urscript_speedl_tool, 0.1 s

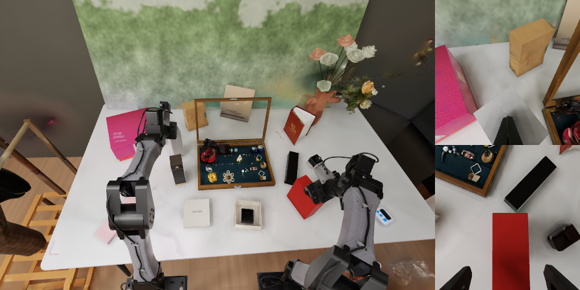R 375 687 366, -11 86 50, 89 -14 43, 77. L -193 669 641, 9 55 83, 100 -1 -10, 0. Camera 879, 2 78 63, 100 -2 0

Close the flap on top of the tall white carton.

speedl(in_tool([0.000, 0.000, 0.000, 0.00, 0.00, 0.00]), a=5) # right
rq_move(42) # right
speedl(in_tool([0.000, 0.000, 0.000, 0.00, 0.00, 0.00]), a=5) # left
rq_move(255) # left
